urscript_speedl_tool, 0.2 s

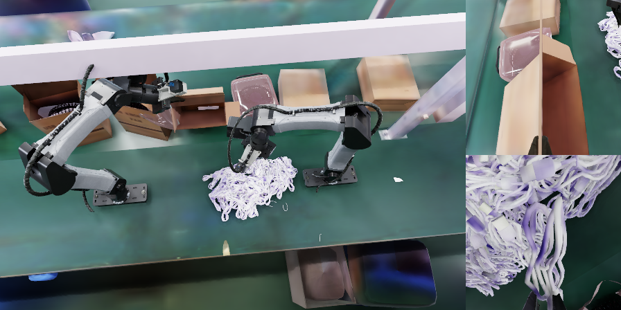R 79 919 389, 1 100 0, -80 1 60, 13. L -176 763 519, 74 62 27, 9 30 -95, 2. Camera 1048, -1 92 39, 100 1 0

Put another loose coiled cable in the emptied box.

speedl(in_tool([-0.001, 0.001, 0.000, 0.00, 0.00, 0.00]), a=5) # right
rq_move(255) # right
speedl(in_tool([0.000, 0.000, 0.000, 0.00, 0.00, 0.00]), a=5) # left
rq_move(255) # left
